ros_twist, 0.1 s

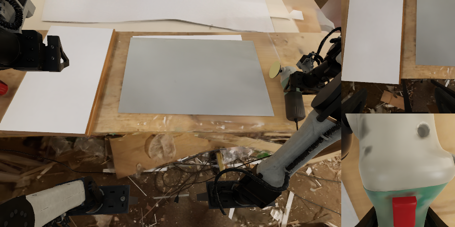R 366 -519 37, 18 -2 -98, -21 -98 -1, 55. L 279 275 312, 50 1 -86, -2 -100 -2, 94. Camera -11 6 608, 45 -4 -89, -4 -100 2

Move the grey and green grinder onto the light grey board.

right_twist: {linear: {x: -0.001, y: 0.078, z: -0.052}, angular: {x: 0.00, y: 0.11, z: 0.09}}
right_gripper: {position: 0.014}
left_twist: {linear: {x: 0.000, y: 0.000, z: 0.000}, angular: {x: 0.00, y: 0.00, z: 0.00}}
left_gripper: {position: 0.094}
